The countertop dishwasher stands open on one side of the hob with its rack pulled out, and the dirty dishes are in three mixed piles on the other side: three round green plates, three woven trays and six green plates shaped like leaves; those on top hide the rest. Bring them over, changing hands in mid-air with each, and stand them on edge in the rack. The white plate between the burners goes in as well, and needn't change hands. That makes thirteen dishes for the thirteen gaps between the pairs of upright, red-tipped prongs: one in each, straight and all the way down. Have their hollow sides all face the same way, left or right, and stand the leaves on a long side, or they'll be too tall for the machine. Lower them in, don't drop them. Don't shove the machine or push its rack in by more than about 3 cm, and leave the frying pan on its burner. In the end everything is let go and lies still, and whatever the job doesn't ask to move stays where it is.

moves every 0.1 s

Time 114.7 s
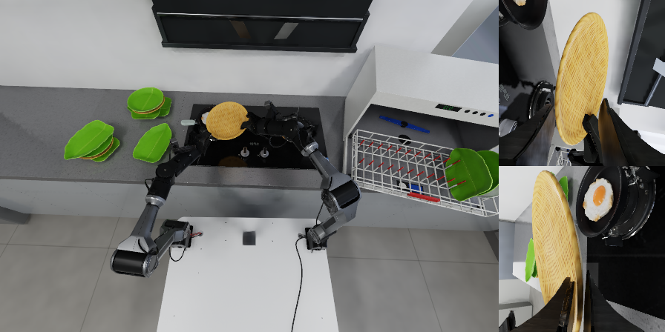C561 R496663390426547548552585497007 L462661373552520583510402518034

R544499512506502492494 L472524482491495506490
R544496510506503492494 L467533494488492508494
R544495509506503492494 L463536503487490508500
R544494508506503493494 L462537509488490508500
R544493507507503493494 L461537511488490507500
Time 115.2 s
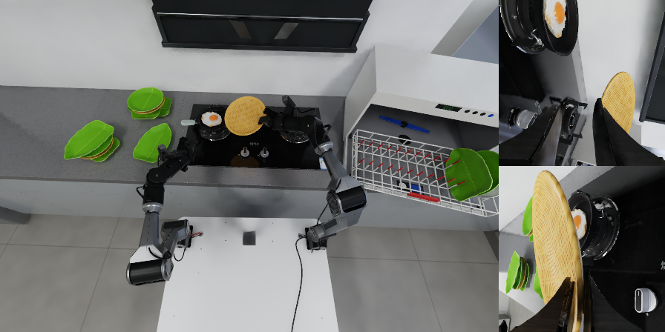C561 R514661394433550555560580501007 L449668370541533585519406528026

R544491506507503494494 L460538513488490506500
R543489505507504494494 L459538513487491506500
R542488503507504494494 L458537512487491505500
R541487502507504494494 L458535510488491505500
R541486501507504494494 L457532508489492505500
